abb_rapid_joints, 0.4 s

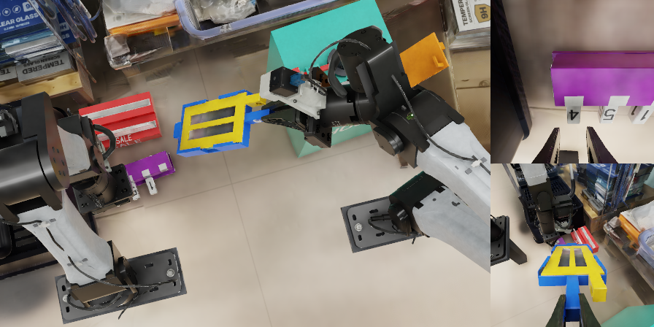R joints 22 53 32 -23 -42 -28, 192 -49 343, 24 82 -52, 94 -32 -8, 14. L joints 3 118 27 -7 1 -3, 166 258 52, -14 -2 -99, 12 -99 1, 28. Camera -8 36 1157, 16 -4 -99, -23 -97 0
T_ROB_R: MoveAbsJ [22.1,53.0,31.6,-22.9,-42.3,-27.7], vmax, fine, tool0;
T_ROB_R: g_MoveTo 13.9;
T_ROB_L: MoveAbsJ [3.4,117.9,27.0,-7.2,0.9,-3.2], vmax, fine, tool0;
T_ROB_L: g_MoveTo 27.7;

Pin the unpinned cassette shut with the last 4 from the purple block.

T_ROB_R: MoveAbsJ [22.1,53.0,31.6,-22.9,-42.0,-27.7], vmax, fine, tool0;
T_ROB_R: g_MoveTo 0.0;
T_ROB_L: MoveAbsJ [3.5,120.8,27.1,-4.1,0.9,-3.3], vmax, fine, tool0;
T_ROB_L: g_MoveTo 26.5;
